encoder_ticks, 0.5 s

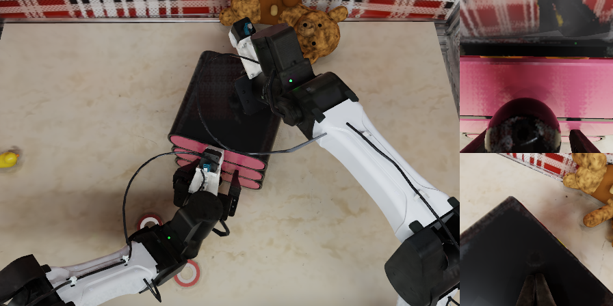R joints 30 114 105 -37 0 0, 475 -34 197, 59 33 -74, 49 -87 0, 0. L joints -51 96 39 28 -30 -14, 332 27 95, 86 -28 -43, -32 -95 -1, 71. Camera 52 12 885, 37 -2 -93, -2 -100 1
2393,3345,3238,1625,2050,2050,0,1469,3140,2489,2368,1712,1889,71

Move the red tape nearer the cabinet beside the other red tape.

2391,3358,3239,1608,2045,2052,0,1437,2903,2392,1976,1789,1762,80
